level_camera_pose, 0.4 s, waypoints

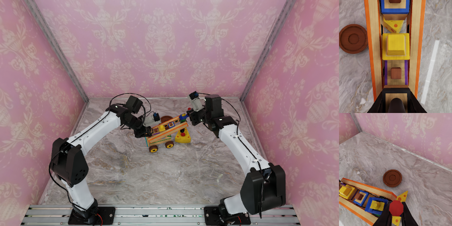R 95 624 528, -49 54 69, 82 2 57, 14. L -114 714 465, 48 87 13, 28 -1 -96, 31. Camera 872, -1 77 64, 100 1 0
R524656382451554569582502557014 L471678366548587513528499404031

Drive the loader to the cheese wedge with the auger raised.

R523655382449551569581500559000 L471679367547587514529500404025
